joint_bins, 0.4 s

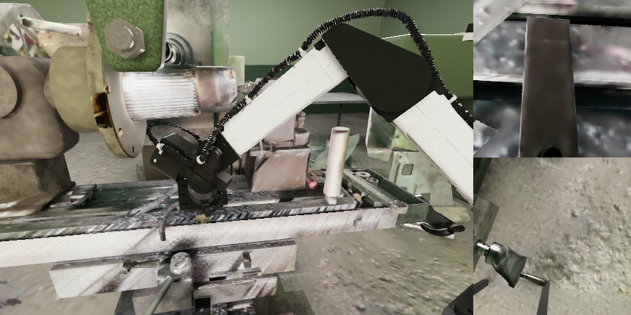R joints -12 77 98 -84 -6 -12, 274 -271 313, 46 0 -89, 2 -100 1, 94. L joints 44 137 97 -21 40 48, 464 523 14, 71 -21 -67, -27 -96 2, 39. Camera -35 693 320, 83 -44 -35, -47 -88 0

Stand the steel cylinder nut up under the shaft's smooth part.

128 128 128 128 128 128 255 131 105 122 97 132 110 130
